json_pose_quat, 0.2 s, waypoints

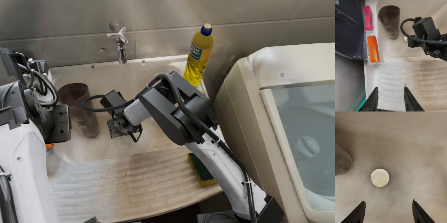R 401 111 70, 34 9 -94, 25 -97 0, 64. L 235 248 429, 43 2 -90, 3 -100 -1, 35. Camera -18 92 902, 49 -16 -86, -13 -99 11
{"right": {"position": [0.401, 0.111, 0.070], "rotation": [0.024, -0.976, -0.124, -0.177], "gripper": 0.064}, "left": {"position": [0.235, 0.248, 0.429], "rotation": [0.007, -0.975, -0.016, -0.220], "gripper": 0.035}}

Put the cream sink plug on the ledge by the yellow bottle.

{"right": {"position": [0.405, 0.124, 0.051], "rotation": [0.023, -0.977, -0.124, -0.173]}, "left": {"gripper": 0.036}}
